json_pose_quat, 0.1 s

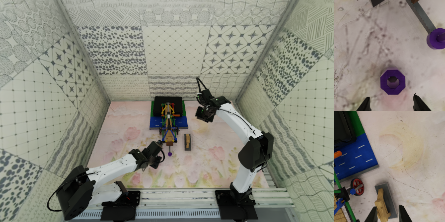R 403 -161 203, 36 4 -93, -34 -92 -18, 25. L 198 128 65, 36 -21 -91, -50 -86 0, 50. Camera -99 53 877, 64 0 -77, -1 -100 -1
{"right": {"position": [0.403, -0.161, 0.203], "rotation": [0.057, -0.964, 0.188, -0.178], "gripper": 0.025}, "left": {"position": [0.198, 0.128, 0.065], "rotation": [0.055, 0.943, -0.254, 0.207], "gripper": 0.050}}

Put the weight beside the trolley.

{"right": {"position": [0.404, -0.161, 0.203]}, "left": {"position": [0.199, 0.127, 0.099], "rotation": [0.055, 0.942, -0.252, 0.214], "gripper": 0.049}}
